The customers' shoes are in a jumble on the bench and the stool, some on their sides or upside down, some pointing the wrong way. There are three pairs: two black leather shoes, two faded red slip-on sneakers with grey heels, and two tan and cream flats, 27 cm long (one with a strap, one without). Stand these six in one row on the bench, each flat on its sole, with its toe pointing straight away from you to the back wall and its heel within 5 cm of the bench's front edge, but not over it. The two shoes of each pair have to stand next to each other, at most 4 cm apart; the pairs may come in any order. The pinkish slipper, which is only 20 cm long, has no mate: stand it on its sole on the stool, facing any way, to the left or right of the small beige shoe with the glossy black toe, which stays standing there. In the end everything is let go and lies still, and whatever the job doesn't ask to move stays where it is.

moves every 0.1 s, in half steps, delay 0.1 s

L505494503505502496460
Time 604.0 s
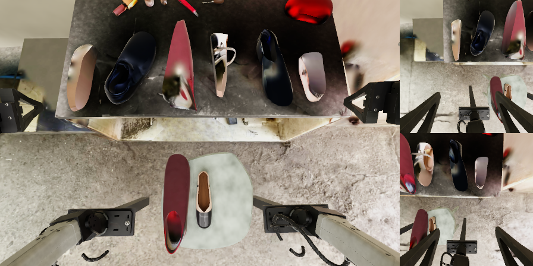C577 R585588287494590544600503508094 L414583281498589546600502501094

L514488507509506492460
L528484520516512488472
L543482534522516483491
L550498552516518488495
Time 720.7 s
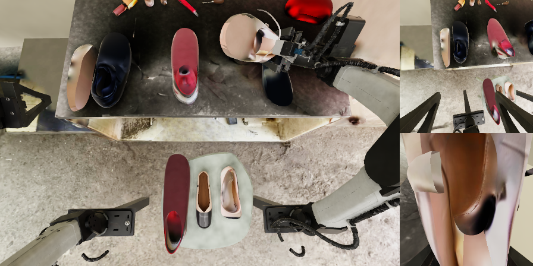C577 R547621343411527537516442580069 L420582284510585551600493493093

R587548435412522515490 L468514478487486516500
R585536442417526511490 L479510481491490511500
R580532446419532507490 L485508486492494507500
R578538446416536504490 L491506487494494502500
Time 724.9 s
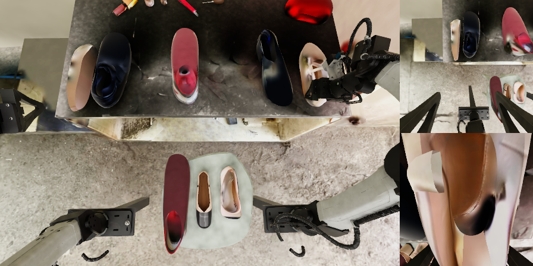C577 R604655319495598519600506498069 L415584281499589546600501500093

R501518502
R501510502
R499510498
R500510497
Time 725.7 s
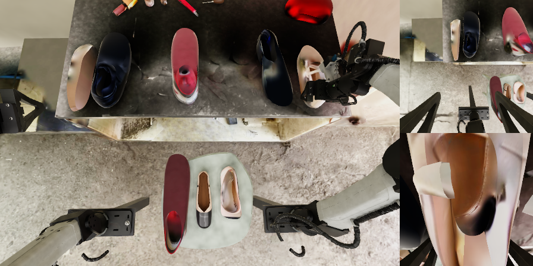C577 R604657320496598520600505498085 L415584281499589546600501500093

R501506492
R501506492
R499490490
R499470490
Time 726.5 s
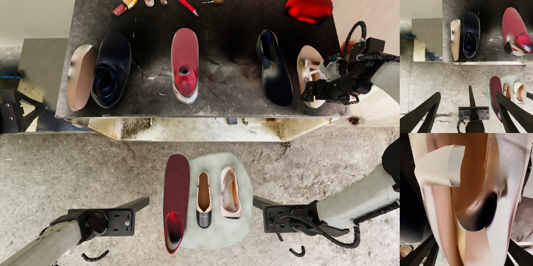C577 R604655318495599516600506498086 L415584281499589546600501500093

R471358533521486519500
R447366546529482530500
R416380562537478537508
R394388576543476537508
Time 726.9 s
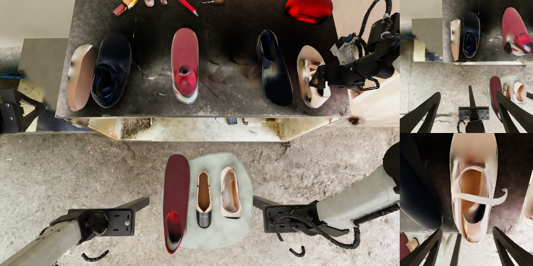C577 R603640326490596525599510504087 L415584281499589546600501500093

R377402590541476526505
R371408604540478516500
R375428619528486499500
R386458622512494487500
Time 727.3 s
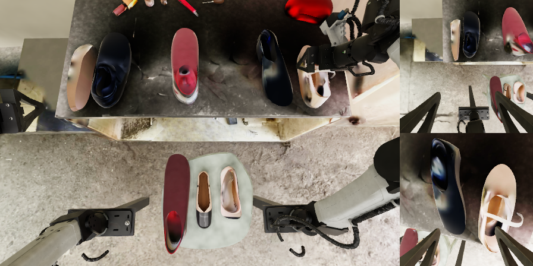C577 R585629338478590537597515520093 L415584281499589546600501500093

R407500610508502482500
R426534580504510480500
R461552547507514486500
R484548548515514493500
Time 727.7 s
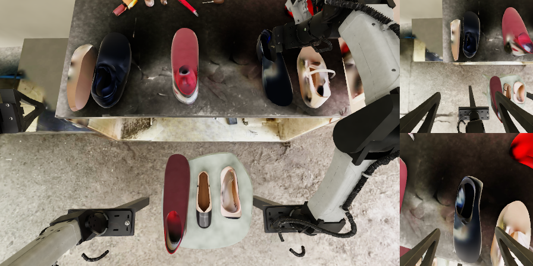C577 R567632355483590541596506528093 L415584281499589546600501500093

R502530548519512497500
R507524544517510501500
R507508536514510501500
R507500526510508502500
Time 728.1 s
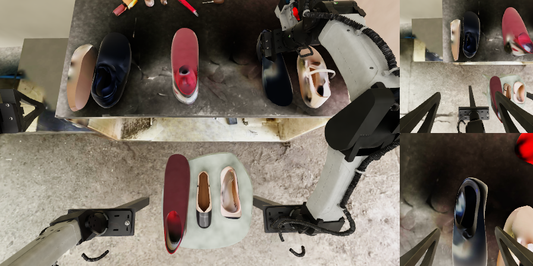C577 R565639359487589544597501526093 L415584281499589546600501500093

R506496519508508503500
R507494518508508503500
R506494516505508503500
R506494513505506503500
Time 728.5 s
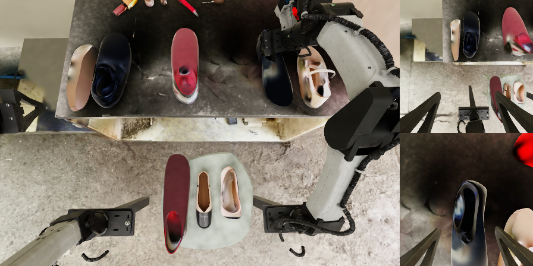C577 R565640361487588546597501525093 L415584281499589546600501500093

R505494512505506503500
R504492510504504502500
R502494506
R503496503
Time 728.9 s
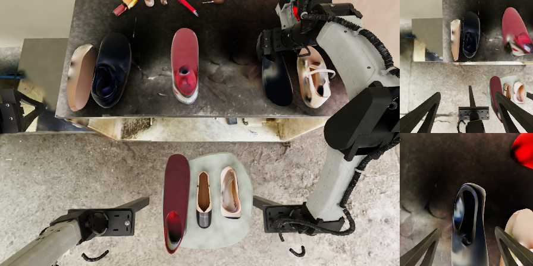C577 R565640362487587547597502523093 L415584281499589546600501500094

R503496503
R501496502
R501496502
R501494502
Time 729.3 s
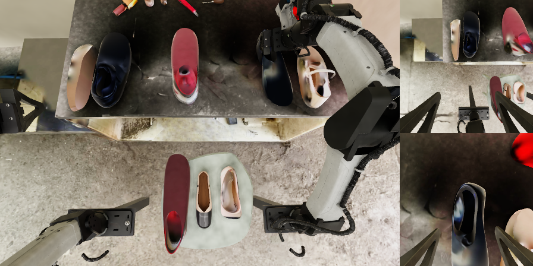C577 R565640362488587547597502522093 L415584281499589546600501500094

R501494502
R501494502
R500494503
R501496502
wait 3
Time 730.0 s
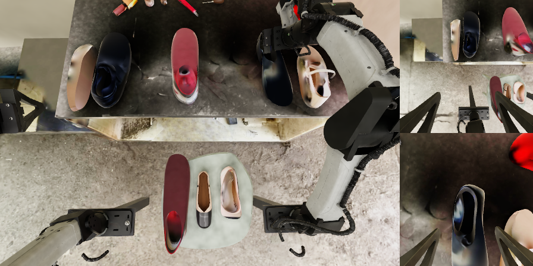C577 R565639362488587548597501522093 L415584281499589546600501500094

R500516503
R501532507
R502558517
R501580526
R500582524
R498572523
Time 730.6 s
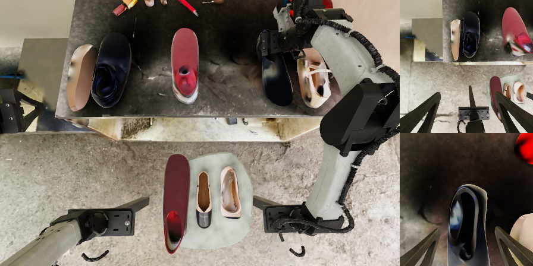C577 R565647365488587547598502522093 L415584281499589546600501500094

R496550520
R496538517
R496524514
R497514508
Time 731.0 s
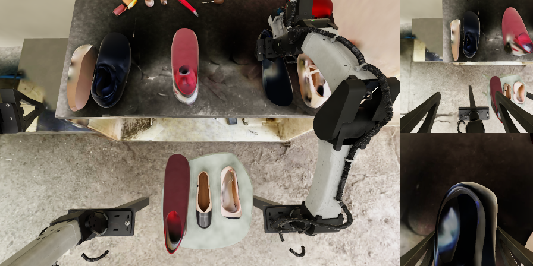C577 R565655367488588547598502522093 L415584281499589546600501500094

R497508505
R497504503
R497504503
R497506503
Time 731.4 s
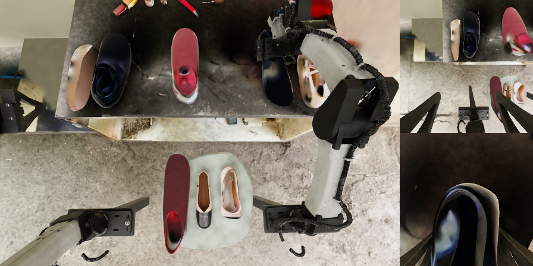C577 R565656367488587547598502522093 L415584281499589546600501500094

R497506500500498500460
R497506500500498500460
R497506497500498500472
R497508497500498500478
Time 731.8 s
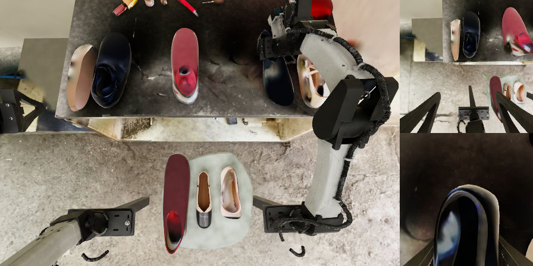C577 R565656368488587548598501521070 L415584281499589546600501500094

R497508497498498501478
R497508497498498501478
R497490497
R497474497
R499446496
R499416496
R491404487496490501490
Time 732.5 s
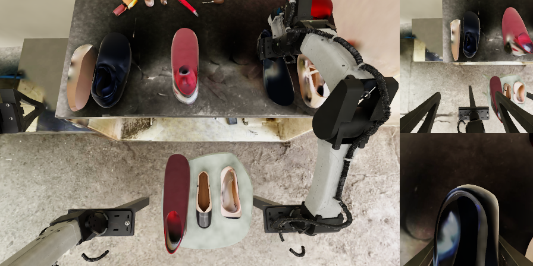C577 R565655368488587547598501521070 L415584281499589546600501500094

R484398479493482501490
R482418470491480502490
R480442465487480503490
R484466463487486503490
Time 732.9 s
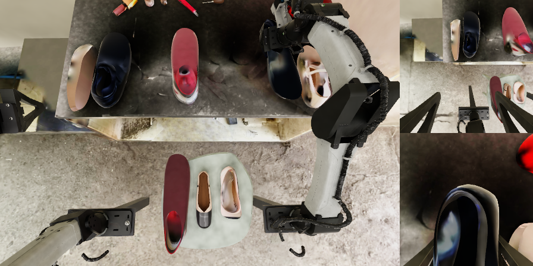C577 R564645368487587547596501527070 L415584281499589546600501500094

R486470472491490505490
R487466479495494504490
R490464485498494504490
R490464485498496504490
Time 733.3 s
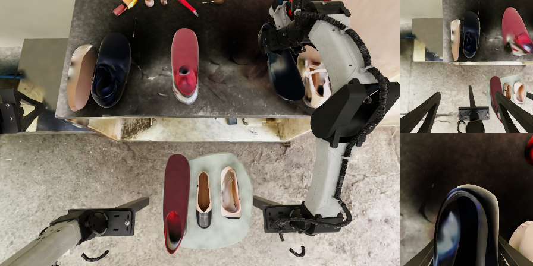C577 R564646366485589543595502530070 L415584281499589546600501500094

R491462487498496504490
R491462489
R493462495
R496472498
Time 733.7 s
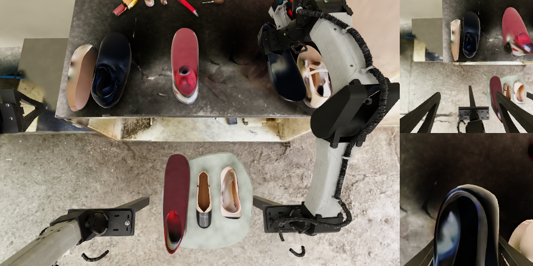C577 R563644364484590541595503531070 L415584281499589546600501500094

R499482498
R500482500
R500482503
R501482504
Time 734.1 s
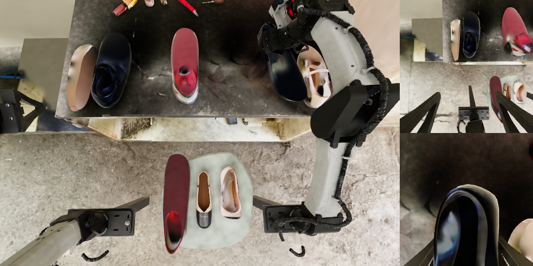C577 R563644364483590540595504531070 L415584281499589546600501500094

R501484504
R500484503
R500484503
R500484503
R501486504
R500488503
R500492503
R500496503
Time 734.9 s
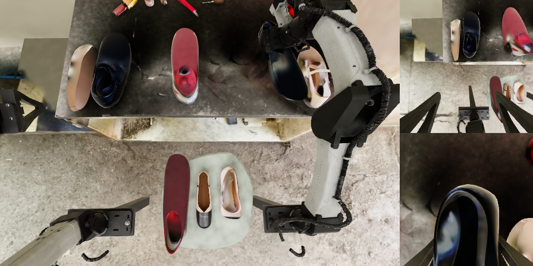C577 R563642364483590541595504531070 L415584281499589546600501500094

hold
R501506502
R501506502
R501506502
R492504497498494504490
R485504492497490505490
R468502478493476514490
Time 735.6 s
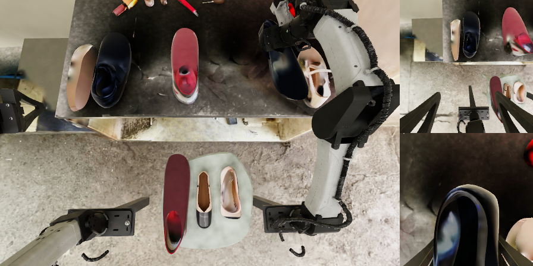C577 R563641364482589541595504532070 L415584281499589546600501500094

R453500464489464520490
R436498442484450530490
R423494421478440535490
R420488405476436539490
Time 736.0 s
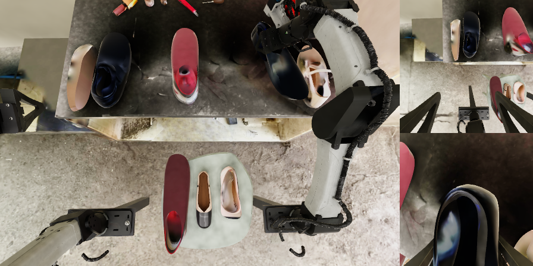C577 R556640360468588535587514547070 L415584281499589546600501500094

R421484394474434544490
R425490380470434545490
R429490369468434546490
R432492363473432539490
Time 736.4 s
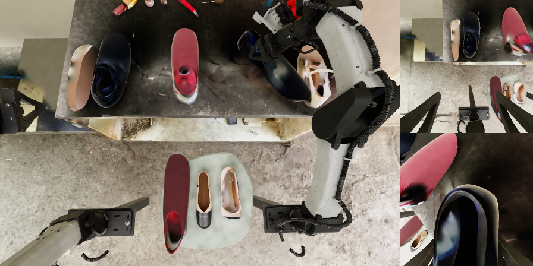C577 R547636348445582516565530570070 L415584281499589546600501500094

R435496361476430531490
R442504363486428512490
R443502364497426497490
R445498373509424487490
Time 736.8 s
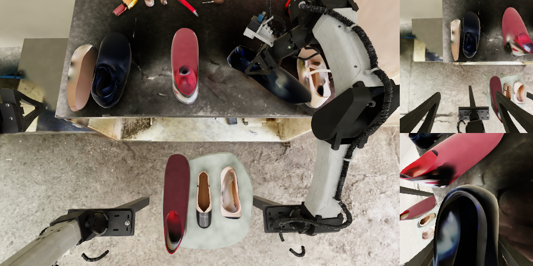C577 R540636334436577495536536586070 L415584281499589546600501500094

R454496386520424477490
R469506403524424476490
R479522415526422475490
R483538428522420483490
